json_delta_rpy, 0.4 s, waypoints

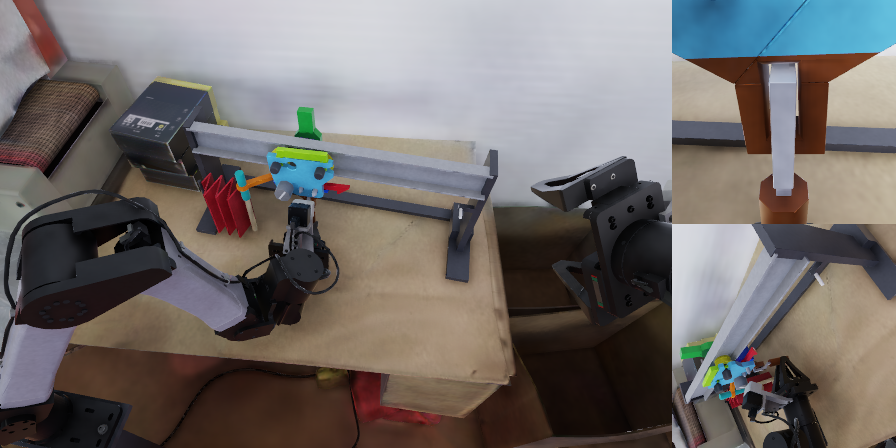R 228 -221 326, 67 38 -64, -46 -47 -76, 91. L 374 81 52, 98 -1 -19, -1 -100 1, 15. Camera -49 -39 673, 57 10 -81, 17 -99 0

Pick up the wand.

{"right": {"position": {"x": -0.2, "y": -0.1, "z": -0.1}, "rotation": {"roll": -0.1, "pitch": 0.1, "yaw": 0.0}, "grip": 1.00}, "left": {"position": {"x": 1.0, "y": 0.2, "z": -14.8}, "rotation": {"roll": 0.6, "pitch": 0.4, "yaw": 0.1}, "grip": 0.00}}
